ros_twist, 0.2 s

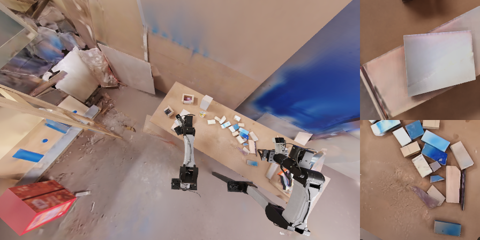R 272 -273 322, 47 0 -88, 1 -100 1, 92. L 454 274 147, 36 27 -89, 56 -83 -2, 92. Camera 215 279 1058, 31 1 -95, 4 -100 1

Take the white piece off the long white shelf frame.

right_twist: {linear: {x: 0.000, y: 0.000, z: 0.000}, angular: {x: 0.00, y: 0.00, z: 0.00}}
right_gripper: {position: 0.092}
left_twist: {linear: {x: 0.043, y: 0.010, z: -0.052}, angular: {x: 0.03, y: -0.02, z: 0.08}}
left_gripper: {position: 0.092}
